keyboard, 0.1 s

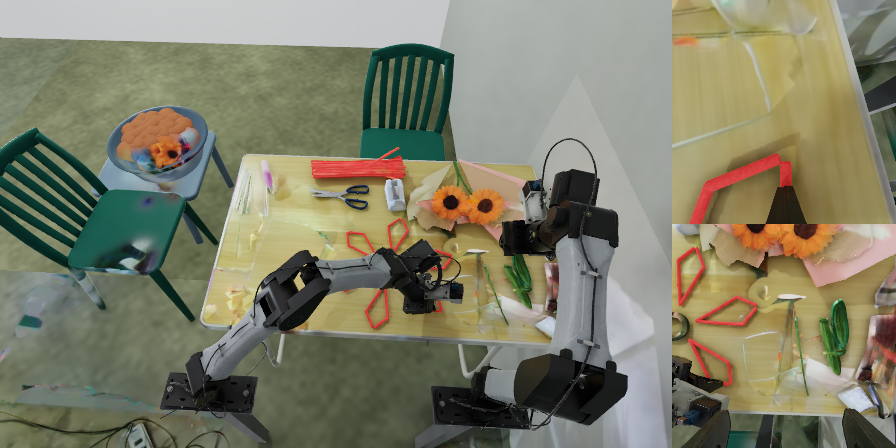R 387 710 446, 2 90 43, 100 -1 -2, 70. L 244 961 403, 58 80 -15, -23 -2 -97, 2. Camera 985, 0 82 57, 100 1 0

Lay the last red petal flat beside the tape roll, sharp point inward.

R> d3 f14 w2 x16 L> z20
